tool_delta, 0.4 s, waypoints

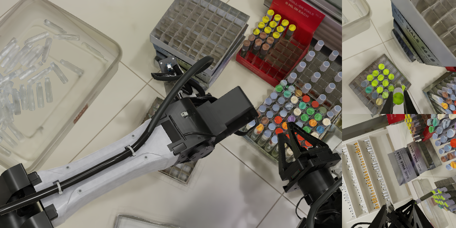R 212 758 232, -34 19 92, -22 94 -28, 35. L 26 789 296, -7 80 60, 93 -16 33, 13. Camera 970, 0 94 34, 100 0 0

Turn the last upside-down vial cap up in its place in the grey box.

R500500500500500500501 L480499530509498505487
